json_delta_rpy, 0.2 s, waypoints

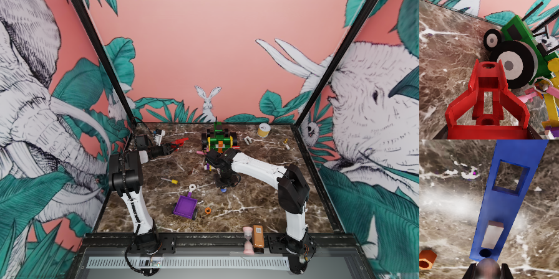R 236 -18 83, -2 -3 -100, 27 -96 2, 21. L 477 262 87, 54 -77 -34, -45 -60 66, 60. Camera -118 71 880, 63 -2 -77, 0 -100 2

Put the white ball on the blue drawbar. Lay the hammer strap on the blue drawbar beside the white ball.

{"right": {"position": {"x": 0.8, "y": 3.7, "z": 5.9}, "rotation": {"roll": 1.9, "pitch": -1.0, "yaw": -0.9}, "grip": 0.00}, "left": {"position": {"x": -29.5, "y": 0.2, "z": 48.3}, "rotation": {"roll": -10.8, "pitch": 1.4, "yaw": 5.3}, "grip": 0.20}}
